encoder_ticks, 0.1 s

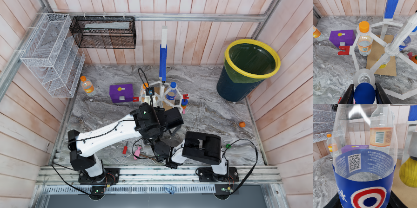R joints 76 115 36 78 52 6, 230 60 120, 92 39 -1, 39 -92 -9, 51. L joints -71 97 107 -89 -48 -69, 220 46 301, 75 12 -65, 10 -99 -7, 29. Camera -130 20 947, 50 -1 -86, -1 -100 1
2912,3361,2455,2937,2642,2119,51,1245,3148,3269,1033,1497,1258,29

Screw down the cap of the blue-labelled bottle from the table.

2907,3363,2457,2940,2633,2112,11,1268,3161,3278,1036,1496,1256,22
